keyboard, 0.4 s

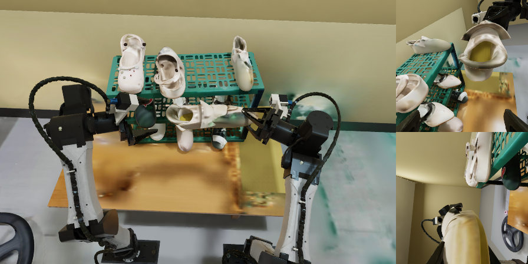R 142 510 394, -87 0 50, 5 99 10, 41. L -129 514 393, 91 22 35, 30 24 -92, 93. Camera 998, 1 83 55, 100 -2 0

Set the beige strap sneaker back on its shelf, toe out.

R> d1 r6 w10 k2 e7 j2 x41 L> a28 r3 w25 i2 q3 l2
